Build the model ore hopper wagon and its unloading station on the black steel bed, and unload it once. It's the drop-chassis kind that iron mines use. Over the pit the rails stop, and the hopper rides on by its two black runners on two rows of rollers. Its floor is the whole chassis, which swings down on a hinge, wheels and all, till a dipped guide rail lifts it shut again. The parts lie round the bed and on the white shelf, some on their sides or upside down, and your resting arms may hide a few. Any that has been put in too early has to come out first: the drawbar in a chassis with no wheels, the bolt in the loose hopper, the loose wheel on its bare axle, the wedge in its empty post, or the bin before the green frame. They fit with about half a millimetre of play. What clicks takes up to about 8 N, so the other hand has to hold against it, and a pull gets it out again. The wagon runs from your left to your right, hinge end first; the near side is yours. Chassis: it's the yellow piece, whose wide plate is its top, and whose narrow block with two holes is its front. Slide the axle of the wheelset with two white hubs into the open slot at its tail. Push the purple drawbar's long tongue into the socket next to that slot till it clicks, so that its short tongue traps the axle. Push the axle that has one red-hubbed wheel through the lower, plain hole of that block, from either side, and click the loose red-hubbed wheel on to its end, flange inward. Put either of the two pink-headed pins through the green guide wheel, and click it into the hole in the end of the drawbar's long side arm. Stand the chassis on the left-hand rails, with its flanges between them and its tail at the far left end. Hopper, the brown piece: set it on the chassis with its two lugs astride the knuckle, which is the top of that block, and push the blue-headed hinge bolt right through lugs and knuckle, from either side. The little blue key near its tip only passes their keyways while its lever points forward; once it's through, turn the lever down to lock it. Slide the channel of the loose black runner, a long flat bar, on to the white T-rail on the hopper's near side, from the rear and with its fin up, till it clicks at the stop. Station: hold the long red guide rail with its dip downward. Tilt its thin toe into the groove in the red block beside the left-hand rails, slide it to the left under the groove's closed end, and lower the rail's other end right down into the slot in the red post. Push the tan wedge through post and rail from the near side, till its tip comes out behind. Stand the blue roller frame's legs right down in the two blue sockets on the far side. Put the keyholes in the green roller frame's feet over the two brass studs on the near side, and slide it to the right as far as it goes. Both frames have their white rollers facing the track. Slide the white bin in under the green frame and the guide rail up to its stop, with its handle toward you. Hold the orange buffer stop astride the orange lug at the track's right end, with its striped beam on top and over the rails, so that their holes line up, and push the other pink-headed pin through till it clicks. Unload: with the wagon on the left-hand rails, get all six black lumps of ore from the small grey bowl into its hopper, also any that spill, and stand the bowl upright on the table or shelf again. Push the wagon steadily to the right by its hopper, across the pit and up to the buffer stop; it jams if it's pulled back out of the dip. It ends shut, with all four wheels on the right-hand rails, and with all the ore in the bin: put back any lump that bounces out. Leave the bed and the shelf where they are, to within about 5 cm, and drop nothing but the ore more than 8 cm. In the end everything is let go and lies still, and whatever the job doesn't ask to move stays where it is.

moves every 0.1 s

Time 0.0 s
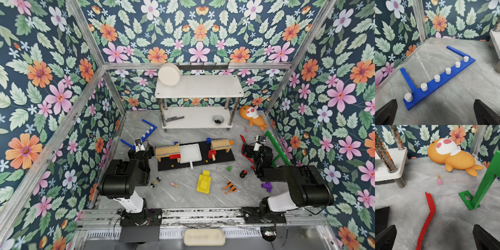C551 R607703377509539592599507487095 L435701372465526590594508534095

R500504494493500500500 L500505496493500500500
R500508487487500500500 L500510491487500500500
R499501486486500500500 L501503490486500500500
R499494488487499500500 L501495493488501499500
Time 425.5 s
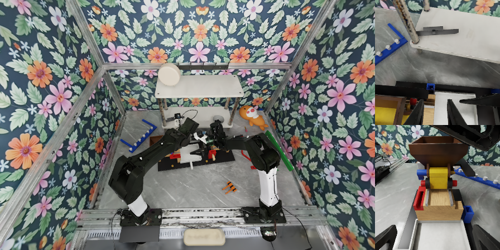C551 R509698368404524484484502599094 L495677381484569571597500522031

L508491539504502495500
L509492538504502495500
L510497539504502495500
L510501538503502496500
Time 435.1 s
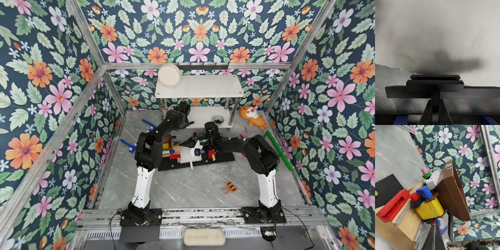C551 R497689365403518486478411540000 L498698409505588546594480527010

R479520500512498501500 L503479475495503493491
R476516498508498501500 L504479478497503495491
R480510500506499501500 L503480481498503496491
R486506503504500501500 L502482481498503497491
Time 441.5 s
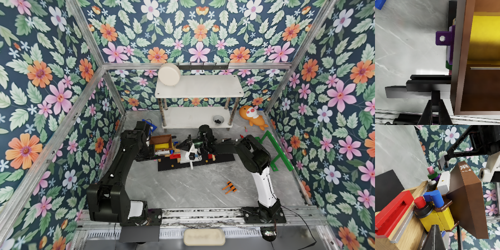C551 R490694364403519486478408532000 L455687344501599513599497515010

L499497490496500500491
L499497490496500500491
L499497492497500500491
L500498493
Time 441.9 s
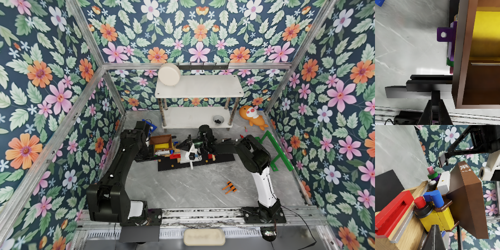C551 R490694364403519486478408532000 L455686343500599511599498516010

L500499496
L500499498
hold
hold
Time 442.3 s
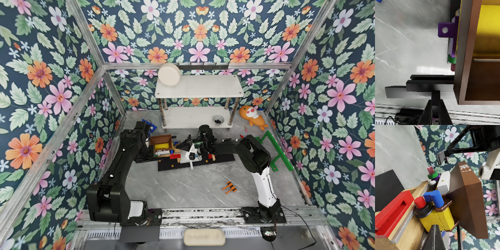C551 R490694364403519486478408532000 L455686342500600510599498516010

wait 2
R498500499
R495500499
R492500499
R490500500
R491498502
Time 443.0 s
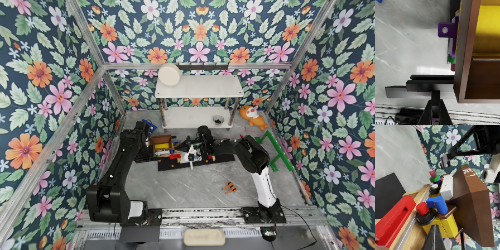C551 R488696362403519484477408532000 L455686342500600510599498516010

R493496504
R495496506
R495496506
R496497506
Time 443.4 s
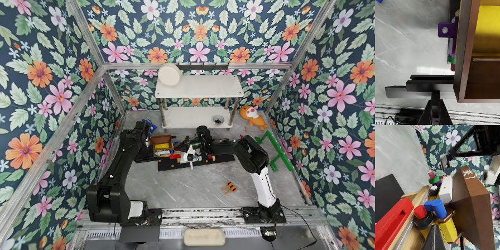C551 R487695362403519484477408531000 L455686342500599510599498516010

R497498505
R497498505
R498497506
R498497505
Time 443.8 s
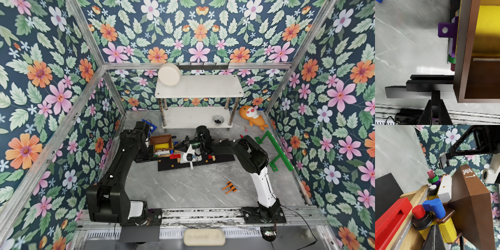C551 R487695363403519485477408532000 L455686342500599510599498516010

R499498503
hold
hold
hold
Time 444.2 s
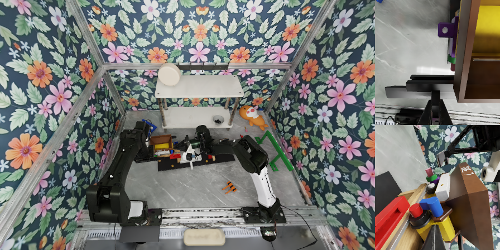C551 R486695363403519486478408532000 L455686342500599510599498516010

hold
L501499489498500500491
L501498478496500501491
L501498469494500501491
L501500462492499502491
L493501457496495504491
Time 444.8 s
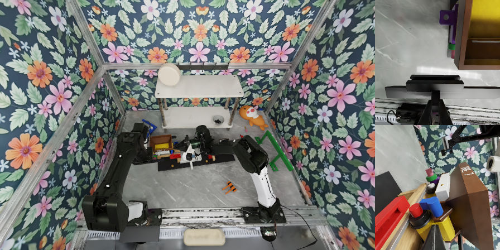C551 R486695363403519486478408532000 L455682336500599511599498515010

L485500454500492506491
L475505464504485508491
L469511478507481510491
L466522494505478511491
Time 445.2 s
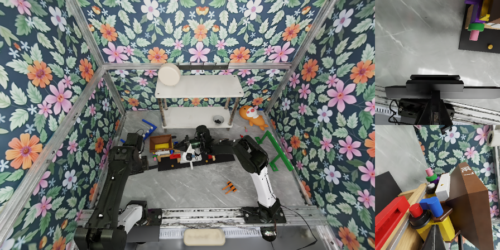C551 R486695363403519486478408532000 L449681325493598519596502527010

L466527505505477511491
L466527514508477511491
L466526518510477511491
L466524520511477511491
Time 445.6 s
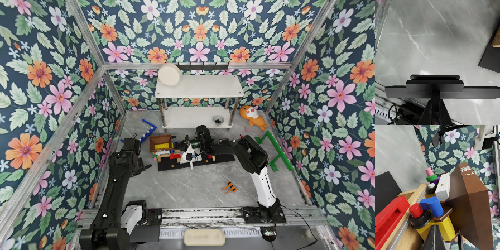C551 R486695363403519486478408532000 L440689327480596521588508547010

L466523521512476511491
L466524521512476512491
L465525520512476512491
L465523522513476512491
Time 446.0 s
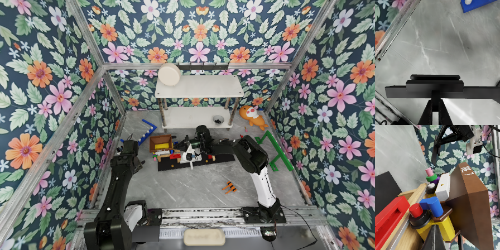C551 R486695363403519486478408532000 L431695332467591524575510565010

L465520524515476512491
L466514530518477512491
L467510533521478511491
L470511527518480510491
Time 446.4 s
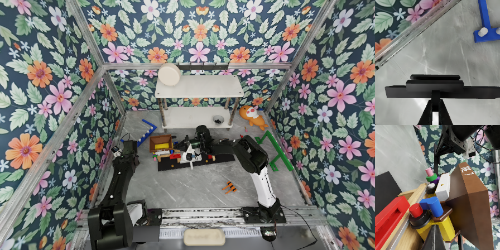C551 R486695363403519486478408532000 L423699339454584529560506579010

L472514518514482509491
L477517510508484507491
L481518504505486506491
L484516502504488506491
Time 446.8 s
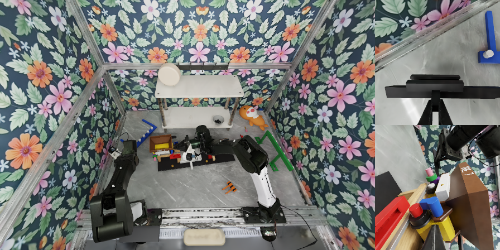C551 R486695363403519486478408532000 L417703343447580529550502587010

L485515500504488506491
L484514500504488506491
L484514501504488506491
L484515500503489506491
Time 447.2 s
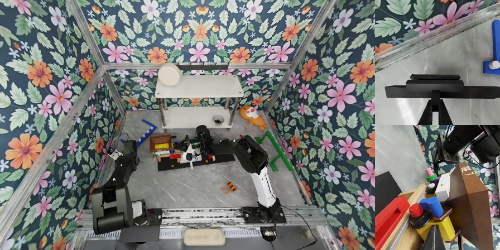C551 R486695363403519486478408532000 L414706345442577527543501591010

L485515499503489506491
L487515497502490505491
L488515495501491504491
L490515494500492504491
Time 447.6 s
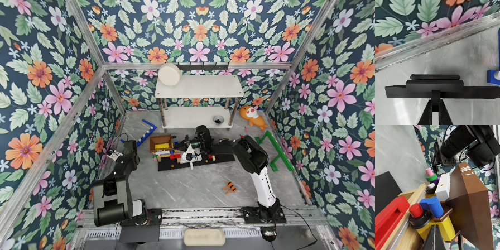C551 R486695363403519486478408532000 L411708346439576524537499593010

L491516493499492504491
L491515493499493504491
L491514493499493504491
L491513493500493505491
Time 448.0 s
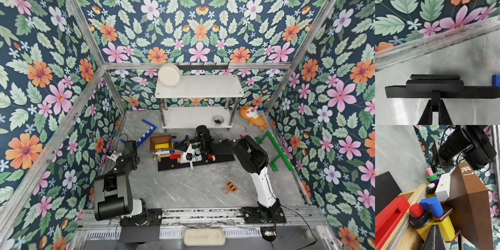C551 R486695363403519486478408532000 L410711346438575522533499594010

L491513494500493505491
L491513494500493505491
L491512494500492505491
L491512493500493504491
